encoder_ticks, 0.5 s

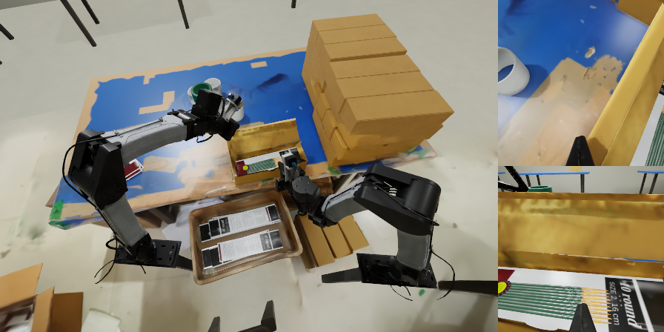R joints 59 120 42 65 33 8, 321 -42 80, 89 42 -19, 42 -91 -2, 0. L joints -29 107 80 -17 8 7, 439 126 150, 55 -46 -69, -65 -76 0, 0. Camera -77 12 739, 51 8 -86, 7 -100 -5
2722,3413,2526,2789,2427,2136,0,1714,3267,2957,1854,2136,2133,0

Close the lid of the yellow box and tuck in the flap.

2721,3413,2521,2771,2415,2135,0,1763,3399,3187,1619,2207,2279,0
